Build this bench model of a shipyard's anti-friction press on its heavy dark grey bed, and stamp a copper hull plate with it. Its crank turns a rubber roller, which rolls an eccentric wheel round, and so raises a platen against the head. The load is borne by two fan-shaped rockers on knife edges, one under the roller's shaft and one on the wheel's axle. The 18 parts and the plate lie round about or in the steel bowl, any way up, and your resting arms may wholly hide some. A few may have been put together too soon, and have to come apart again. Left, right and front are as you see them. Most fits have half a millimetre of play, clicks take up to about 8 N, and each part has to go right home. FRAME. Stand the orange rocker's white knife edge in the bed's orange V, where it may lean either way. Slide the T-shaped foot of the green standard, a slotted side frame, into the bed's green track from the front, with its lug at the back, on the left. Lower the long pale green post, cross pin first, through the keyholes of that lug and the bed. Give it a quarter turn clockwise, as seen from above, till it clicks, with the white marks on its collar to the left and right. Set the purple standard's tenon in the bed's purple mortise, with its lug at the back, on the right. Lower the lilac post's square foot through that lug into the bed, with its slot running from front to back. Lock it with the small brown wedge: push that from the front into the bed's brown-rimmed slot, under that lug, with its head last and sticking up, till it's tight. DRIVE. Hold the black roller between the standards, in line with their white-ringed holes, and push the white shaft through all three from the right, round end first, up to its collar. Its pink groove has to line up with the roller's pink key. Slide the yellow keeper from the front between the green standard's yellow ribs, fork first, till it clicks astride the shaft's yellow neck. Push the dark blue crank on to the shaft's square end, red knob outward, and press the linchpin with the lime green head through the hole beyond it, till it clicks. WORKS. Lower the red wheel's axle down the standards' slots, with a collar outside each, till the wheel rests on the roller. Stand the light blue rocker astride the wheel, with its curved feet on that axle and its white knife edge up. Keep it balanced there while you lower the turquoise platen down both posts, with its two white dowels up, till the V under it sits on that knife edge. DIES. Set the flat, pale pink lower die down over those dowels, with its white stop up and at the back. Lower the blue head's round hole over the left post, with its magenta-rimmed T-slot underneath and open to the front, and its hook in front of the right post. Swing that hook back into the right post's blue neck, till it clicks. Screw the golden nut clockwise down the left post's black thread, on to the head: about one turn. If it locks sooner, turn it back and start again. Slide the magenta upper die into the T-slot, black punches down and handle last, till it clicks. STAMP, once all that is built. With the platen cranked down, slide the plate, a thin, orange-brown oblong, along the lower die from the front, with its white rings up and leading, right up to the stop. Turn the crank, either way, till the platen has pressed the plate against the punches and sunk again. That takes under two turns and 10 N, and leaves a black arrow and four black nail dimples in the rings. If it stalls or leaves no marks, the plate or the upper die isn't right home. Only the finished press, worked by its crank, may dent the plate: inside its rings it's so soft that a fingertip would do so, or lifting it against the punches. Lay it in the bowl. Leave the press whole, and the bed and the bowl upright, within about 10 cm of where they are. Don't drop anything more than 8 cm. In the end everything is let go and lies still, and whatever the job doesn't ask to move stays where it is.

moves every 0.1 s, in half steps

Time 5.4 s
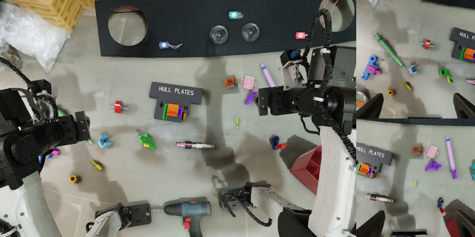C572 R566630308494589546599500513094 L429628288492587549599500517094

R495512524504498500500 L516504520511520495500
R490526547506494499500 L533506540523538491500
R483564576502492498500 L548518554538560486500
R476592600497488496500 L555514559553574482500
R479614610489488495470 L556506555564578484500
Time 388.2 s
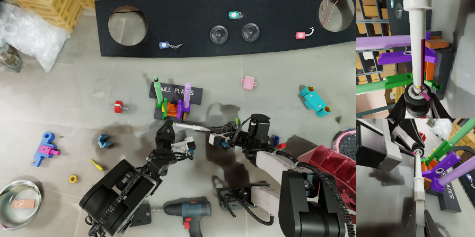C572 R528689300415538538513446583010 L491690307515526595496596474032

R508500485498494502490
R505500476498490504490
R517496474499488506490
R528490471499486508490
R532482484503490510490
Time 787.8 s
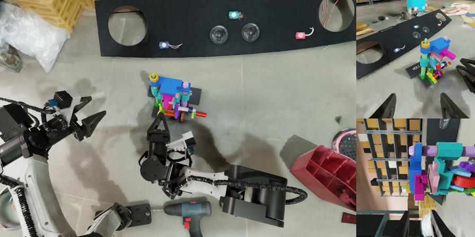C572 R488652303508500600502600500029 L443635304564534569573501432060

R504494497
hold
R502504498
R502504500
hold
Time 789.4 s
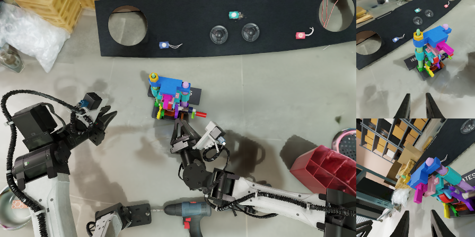C572 R503646296472510596559580509036 L456637300549552570577512437015

R523540493490444400531 L551470512550426532479
R523538493490444402516 L536470520569422494492
R521530491487442406500 L533454526583424466500
R517510490488438416500 L532446522588430436500
R519494490487434422500 L532428516591438416500
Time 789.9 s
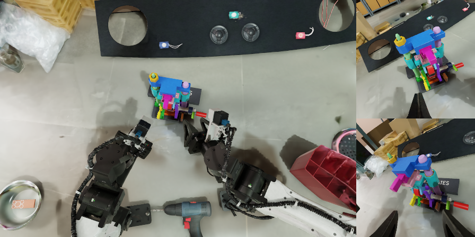C572 R513649298460535585588539526059 L477648296530532590588527461000

R520492488487428428500 L530436520577446411500
R518488484484422432500 L536452518565456409500
R518480486487414444500 L538472519547468427500
R515472490487406454500 L536500520529478445500
R518460504497404475500 L513480524523482460500
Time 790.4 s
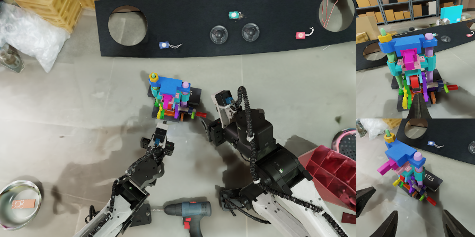C572 R524643302451558565583508555059 L490660299525514596596511474000

R516452514505400493500 L492448529524484469500
R531442530524406515500 L484432530525484473500
R543428544540412533500 L486444535521484478500
R549432548548432540500 L487444527519486480500
R550438552549448542500 L490438519521488480500
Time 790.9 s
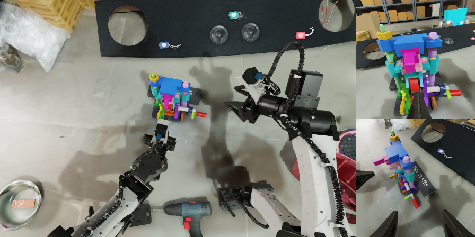C572 R541639314429551549559504581059 L490661303522512597597508477000

R538454539536466535500 L488438513521490480500
R532462534525480527500 L489440511519490480500
R516464520516488520500 L489442511518490482500
R503466510512490516500 L489444511518490482500
R496470503508492515500 L489448509516490484500
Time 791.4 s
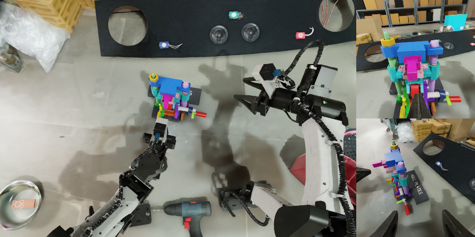C572 R546638319422540548552500586059 L490657304521507598598505479000

R495472505505492513500 L489462507514492488500
R497474506505494513500 L494476503509496491500
R497474506505494513500 L496488502504498497500
R499480506503496512500
R500488504501496508500
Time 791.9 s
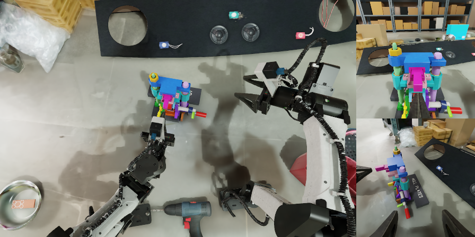C572 R546635319419536547550500587059 L489653305518501598598501482000

R500494502
R498496500
hold
hold
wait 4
L503502504
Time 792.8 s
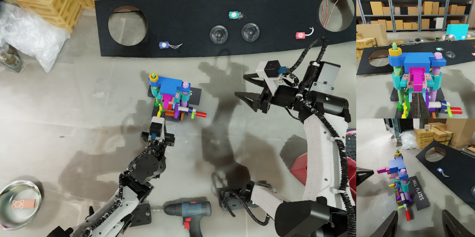C572 R546634320418534546549501587059 L489652305518501598598501482000

L505502509500502500500
L505504513
L505506513
L506498513
L508492513
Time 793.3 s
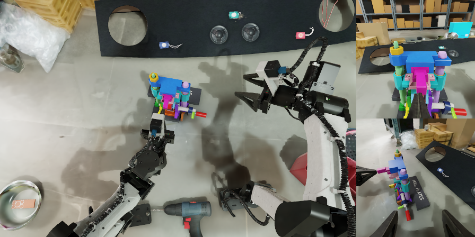C572 R546634320418534546549501587059 L488654307516503599599502484000

L510492513502506498500
L510490513502506498500
L512490514504506498500
L512494514502506498500
L512496514
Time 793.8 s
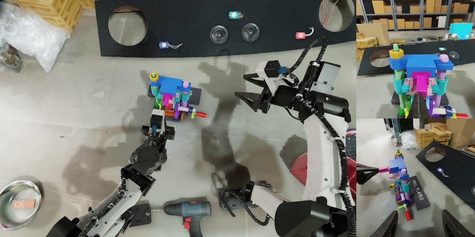C572 R546634320418534546549501587059 L488653310515502599599501484000

L510496515
L510496517
L510496515502504498500
L509496511
L507498507
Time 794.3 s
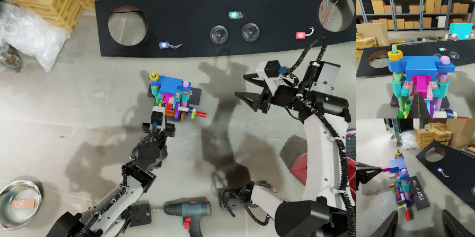C572 R546634320418534546549501587059 L489653312516502599599501484000

L507498507
L507498507
L507498507
L507498507
L507498507
L507498507
L507498507
L507498507
L507498505
L507498507
L507498507
L505502491500502500500
L503506476498502502500
L499508460
L495510445
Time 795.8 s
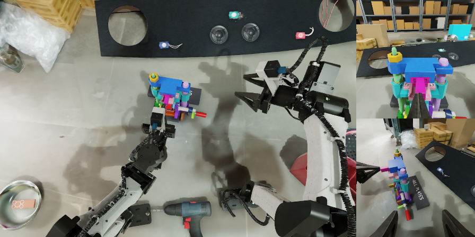C572 R546634320418534546549501587059 L489651310517501599599501483000

L495514443498502502500
L496520449496502503500
L494526467493502505500
L494530479493500505500
L494532485491500507500
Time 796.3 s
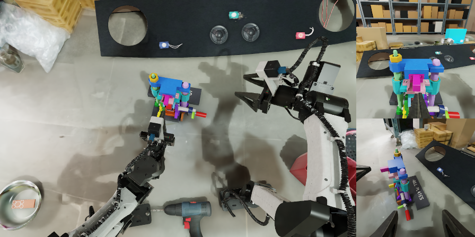C572 R546634320418534546549501587059 L489649304518498598598499482000

L495534487491500507500
L497534488491500507500
L497530488493500505500
L497524490496500503500
L499512494
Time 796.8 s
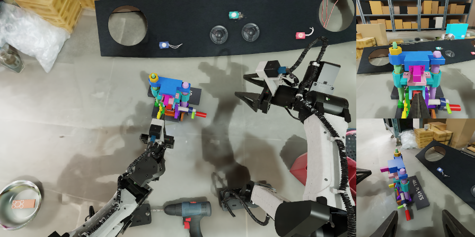C572 R546634320418534546549501587059 L489653303518502598598501482000

hold
hold
hold
hold
L485520490489500509500
L472542480478498515500
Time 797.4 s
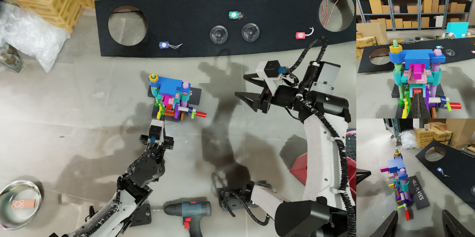C572 R546634320418534546549501587059 L488653302518503598598502482000

L442558461465494522500
L422574448457492525500
L397580435451486524500
L386586426445484523500
L383586417439480521540
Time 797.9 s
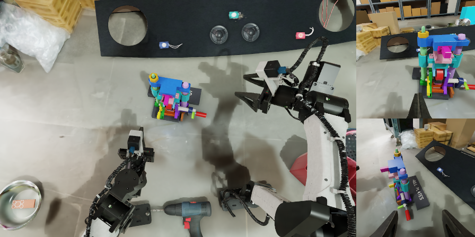C572 R546634320418534546549500587059 L469656291506518598599508493007

L378582411436476516540
L380556411439466507530
L382536411444460499505
L391526418449454492500
L394518425455448486500
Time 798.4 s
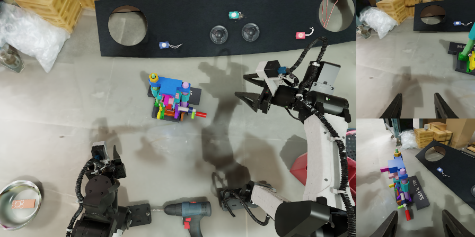C572 R546634320418534546549500587059 L441660276474543586597512523043

L406520432458446481500
L413522439461444475500
L418526444463444471500
L420524448470442468500
L419520452476442467500
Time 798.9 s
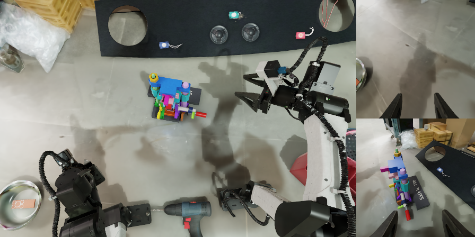C572 R546634320418534546549500587059 L420665263448566554578511562043

L419518454480442465500
L415518455485442462500
L413520457489442460500
L407524454493442459500
L403528454497442457500
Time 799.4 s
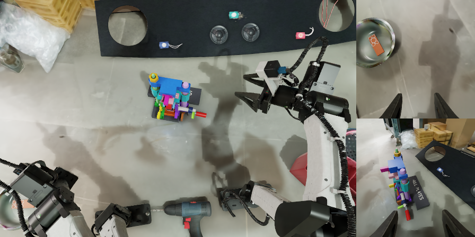C572 R546634320418534546549500587059 L400672250449584518545508589043

L393532449501442458500
L385534448505444458500
L382538447509448461500
L377536449512452467500
L392536457513462475500
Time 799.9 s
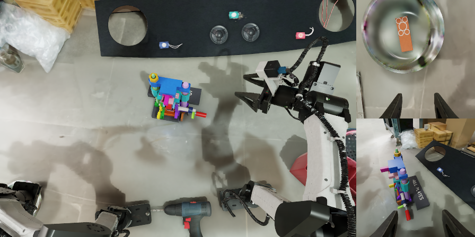C572 R546634320418534546549500587059 L377682236472596499509504600043

L408538465513470479500
L434530478510480485500
L449524486509486489500
L472514497509492493500
L484508502509494495500
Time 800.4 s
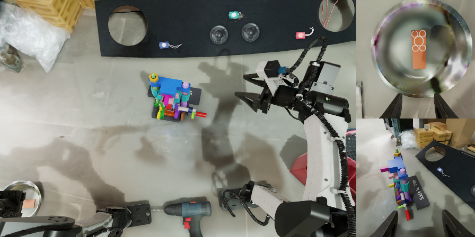C572 R546634320418534546549500587059 L367687231479598497498502600043

L489504505508496497500
L489504505506496497500
L489504505506496497500
L489504505506496497500
L492504503506496497500
L498502502
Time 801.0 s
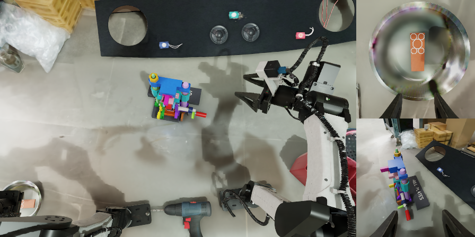C572 R546634320418534546549500587059 L365687231480598499496500600043

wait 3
L504502498
L504502498
L504502498
hold
L492510499498502502500
L482518500499502506500
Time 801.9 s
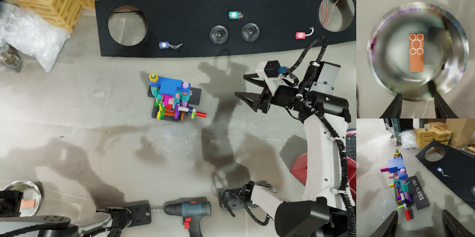C572 R546634320418535546549500587059 L365688232480598500495499600043

L478528499
L474534499497502506500
L476540499497502506500
L478544497497502506500
L484546496497502506500
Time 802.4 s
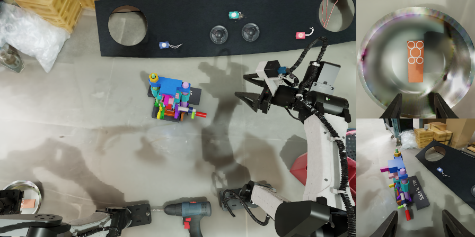C572 R546634320418535546549500587059 L361693232479598500495499600043

L492548497
L497548496
L498544496
L498540496498502502500
L501538494
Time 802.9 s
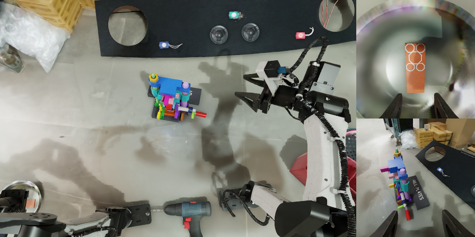C572 R546634320418535546549500587059 L360700232480598500495499600043

L503536494
L507534495496502500500
L507528495
L506524497
L506522497
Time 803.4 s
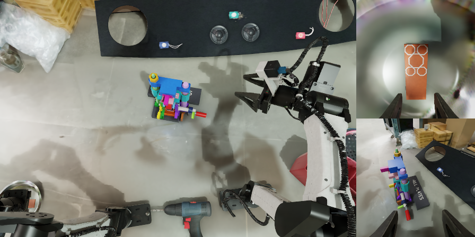C572 R546634320418535546549500587059 L360703232480598500495499600043

L509522495
L509522495
L511524495
L509522495
L509520495
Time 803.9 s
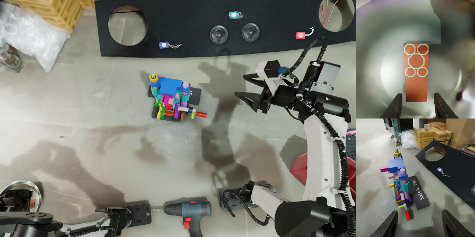C572 R546634320418535546549500587059 L361705232480598500495499600043

L509516495
L509516495
L509516495
L506512497
L500506498
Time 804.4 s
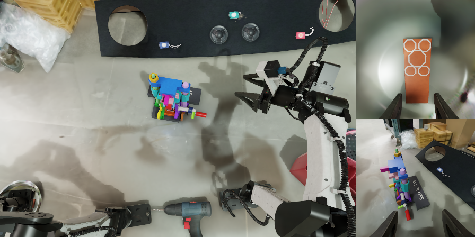C572 R546634320418535546549500587059 L362706232480598500495499600043

hold
hold
hold
hold
L502502498
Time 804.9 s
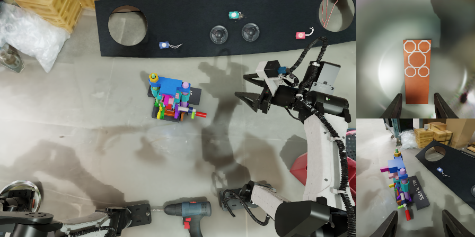C572 R546634320418535546549500587059 L361706231479598500496499600043

L504502498
L504504498
L504504498
L504504498500500498460
L504504498500500496460
L504504502500500496472
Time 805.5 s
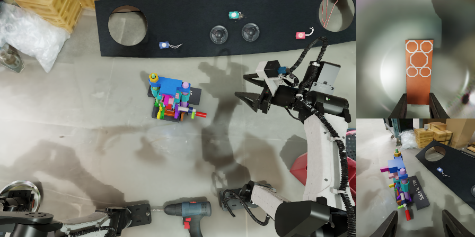C572 R546634320418535546549500587059 L361706231479598499496500600029

L505504505502500496472
L506504503502500496472
L504504500
L504504502
L504504502
L504504502
L502504502
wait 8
L506496501500500496490
L512488499501500494490
L516476500501500492490
L520466500499500490490
L522438501499500490490
L522414499499500490490
L508392499500500498490
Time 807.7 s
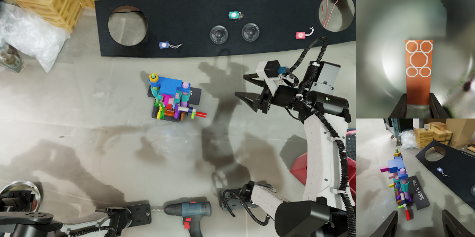C572 R546634320418535546549500587059 L365704230488599497496502600029

L492374501503500508490
L477378505504500519490
L471390507503500523490
L479416506504500519490
L486434502504500515490
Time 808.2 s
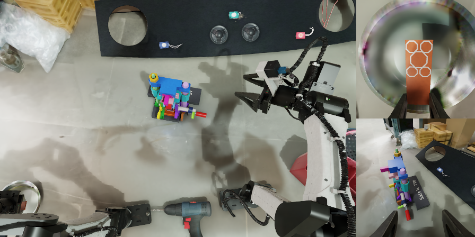C572 R546634320418535546549500587059 L363693231486599498496502600029

L488440503504500515490
L483440504504500517490
L481440506504500517490
L481440506504500517490
L481446506504500517490
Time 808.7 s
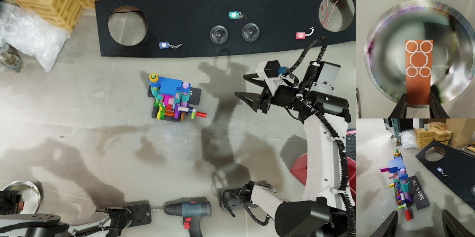C572 R546634320418535546549500587059 L362689231483599498496501600029

L487462505503500512490
L496484502
hold
L502504500
hold
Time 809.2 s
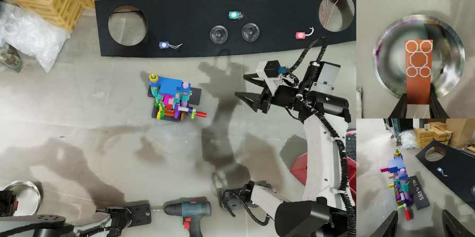C572 R546634320418535546549500587059 L361685231479598499496500600029

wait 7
L525492509498504496490
L550480516499508494490
L595466532499514494490
L631456546497522494490
L659460554497530492490
L663466552495532489490
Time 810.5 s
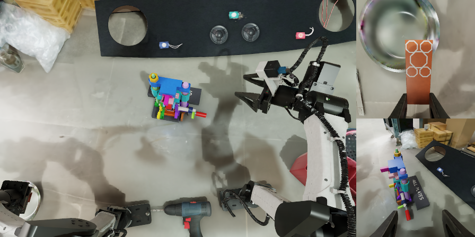C572 R546634320418535546549500587059 L379676240479598503511500599029

L664478544494536487490
L662484542494540487490
L660486540491548489490
L658486539491556491490
L648488538491562493490
